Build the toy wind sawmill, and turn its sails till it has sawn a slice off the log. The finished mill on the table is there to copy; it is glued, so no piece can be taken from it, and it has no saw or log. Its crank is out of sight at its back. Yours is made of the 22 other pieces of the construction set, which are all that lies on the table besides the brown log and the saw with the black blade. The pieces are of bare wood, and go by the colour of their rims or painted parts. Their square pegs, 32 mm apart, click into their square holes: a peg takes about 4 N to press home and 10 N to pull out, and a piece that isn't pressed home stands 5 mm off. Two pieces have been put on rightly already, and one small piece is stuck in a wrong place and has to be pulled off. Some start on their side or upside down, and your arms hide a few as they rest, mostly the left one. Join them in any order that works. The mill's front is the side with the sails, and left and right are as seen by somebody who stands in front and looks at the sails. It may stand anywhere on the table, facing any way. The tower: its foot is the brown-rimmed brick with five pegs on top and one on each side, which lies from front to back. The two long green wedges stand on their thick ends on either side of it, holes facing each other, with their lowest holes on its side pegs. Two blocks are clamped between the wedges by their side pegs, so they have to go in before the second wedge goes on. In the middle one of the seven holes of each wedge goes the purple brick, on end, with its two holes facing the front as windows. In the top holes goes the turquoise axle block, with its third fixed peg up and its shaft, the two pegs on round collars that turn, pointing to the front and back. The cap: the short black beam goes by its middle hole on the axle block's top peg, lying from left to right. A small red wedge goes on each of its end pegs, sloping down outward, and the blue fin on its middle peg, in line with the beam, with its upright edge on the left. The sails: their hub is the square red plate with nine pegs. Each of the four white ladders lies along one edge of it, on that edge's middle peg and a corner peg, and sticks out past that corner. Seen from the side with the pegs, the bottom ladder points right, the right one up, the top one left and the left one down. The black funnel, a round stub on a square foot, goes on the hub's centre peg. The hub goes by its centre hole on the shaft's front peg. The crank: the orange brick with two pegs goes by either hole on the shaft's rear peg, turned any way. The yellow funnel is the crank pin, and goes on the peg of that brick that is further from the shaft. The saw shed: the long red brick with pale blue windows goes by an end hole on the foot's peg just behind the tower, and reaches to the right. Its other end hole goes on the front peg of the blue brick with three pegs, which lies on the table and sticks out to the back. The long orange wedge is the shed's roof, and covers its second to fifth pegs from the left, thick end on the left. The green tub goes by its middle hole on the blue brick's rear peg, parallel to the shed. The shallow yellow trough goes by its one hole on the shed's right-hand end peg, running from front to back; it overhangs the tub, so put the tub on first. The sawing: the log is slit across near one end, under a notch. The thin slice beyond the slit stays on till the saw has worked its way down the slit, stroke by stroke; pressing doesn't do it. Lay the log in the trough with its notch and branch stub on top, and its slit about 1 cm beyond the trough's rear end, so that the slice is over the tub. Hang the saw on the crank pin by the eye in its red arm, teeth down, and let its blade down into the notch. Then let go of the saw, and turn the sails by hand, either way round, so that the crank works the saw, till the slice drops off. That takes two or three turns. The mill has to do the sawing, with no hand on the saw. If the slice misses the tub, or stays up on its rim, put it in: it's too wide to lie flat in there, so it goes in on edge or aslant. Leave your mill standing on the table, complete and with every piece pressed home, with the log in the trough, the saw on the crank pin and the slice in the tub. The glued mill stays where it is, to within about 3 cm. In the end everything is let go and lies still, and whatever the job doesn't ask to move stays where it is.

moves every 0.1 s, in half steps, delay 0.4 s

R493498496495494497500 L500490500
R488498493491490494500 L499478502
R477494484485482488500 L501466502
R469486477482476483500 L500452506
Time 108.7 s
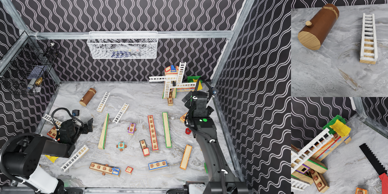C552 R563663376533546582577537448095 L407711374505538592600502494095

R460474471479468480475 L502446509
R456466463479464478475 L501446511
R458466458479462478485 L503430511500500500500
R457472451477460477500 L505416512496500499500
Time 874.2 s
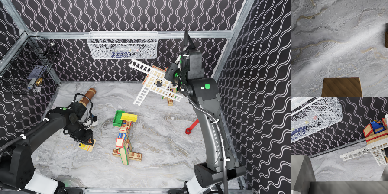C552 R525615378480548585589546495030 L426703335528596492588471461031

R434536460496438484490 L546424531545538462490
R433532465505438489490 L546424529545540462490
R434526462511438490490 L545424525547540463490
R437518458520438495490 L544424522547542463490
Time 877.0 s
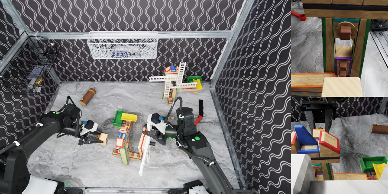C552 R496661330408529525525495597030 L448681330591539487487499401031

R493502502 L524474502507502481490
R493504502 L527472501507502483490
R494504500 L525468500507500483490
R494506500496498501490 L525468500504500485490
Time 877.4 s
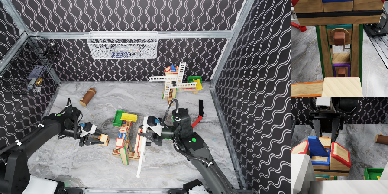C552 R492659327406525521519490598030 L449681329594532486484504401031

R496504499 L518468501504500485490
R497502497 L514470502504500486490
R497500497 L508472502504500486490
R499500496 L506472500504502486490
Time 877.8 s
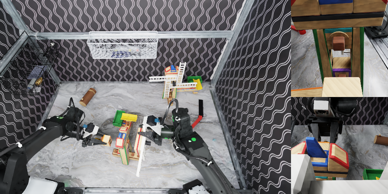C552 R491659328406525521519490598030 L452682328594530486484505401031

L507472498504502486490
L507472498504504486490
L505476497503504488490
L505482497502502492490
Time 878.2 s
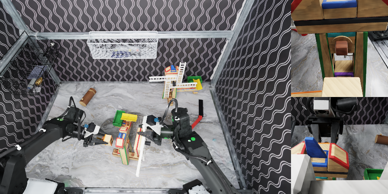C552 R491659328405525521519491598030 L454681329595530487485505401031

L502488499503502495490
L502492501
hold
hold
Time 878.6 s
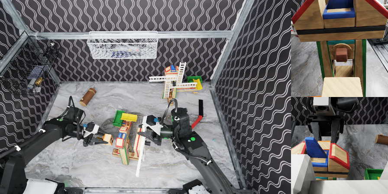C552 R491659328405525521519491598030 L454679329596526487485506401031

hold
hold
hold
hold
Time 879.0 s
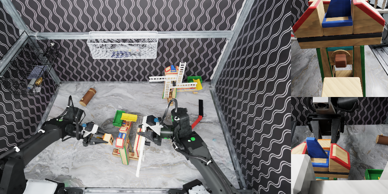C552 R491659328405525520518491598030 L454678328596524486484507402031

hold
L506502502
L512500503504500501490
L512500503
L512502501
L510504501501498504490
L511506497
L511508497
L509510498498496506490
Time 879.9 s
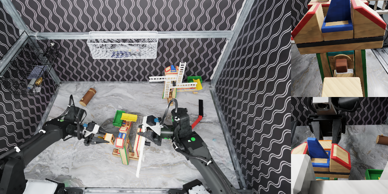C552 R491659328405525520518491598030 L456677328596523485483510402031

L506512500498496506490
L502512501498496506490
L499512502499496504490
L498512501498496506490
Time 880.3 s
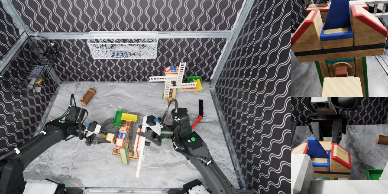C552 R491659328405525520518491598030 L458676328596523484482511402031

L498512501498496506490
L498512499498496506490
L496510499
L498506499
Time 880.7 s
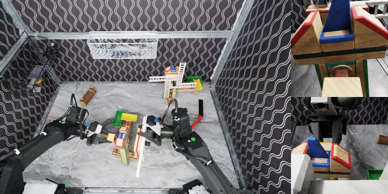C552 R491659328405525520518491598030 L459676328596523484482511402031

hold
hold
hold
hold
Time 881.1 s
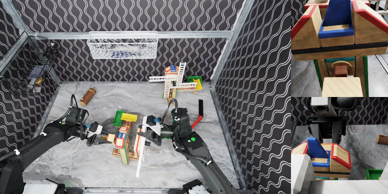C552 R491659328405525520518491598030 L459678328596524485483510402031

L502500499
L504498499501500498490
L504498499
L504498499
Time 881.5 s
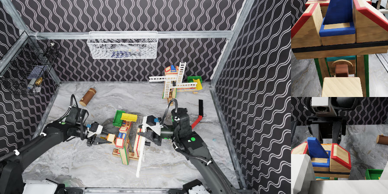C552 R491659328405525520518491598030 L459678328596525486483510402031

L504498499
L506500500
L506500500
L506500502
L504500501
